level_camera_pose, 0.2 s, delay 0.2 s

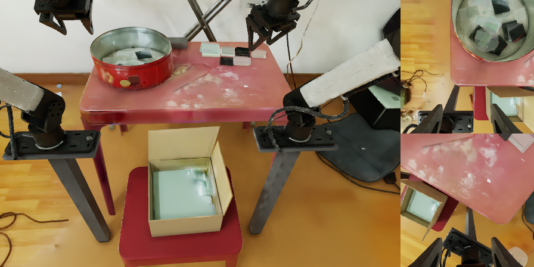R 165 306 616, -16 96 22, 81 1 58, 59. L -283 289 614, -1 92 38, 100 -2 9, 59. Camera 516, 3 72 69, 100 -4 0
R541576404484596522581501558059 L429572404499592538600498509059

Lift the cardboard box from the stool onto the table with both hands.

R535584394482597518573501568059 L435579398498593538599498511058
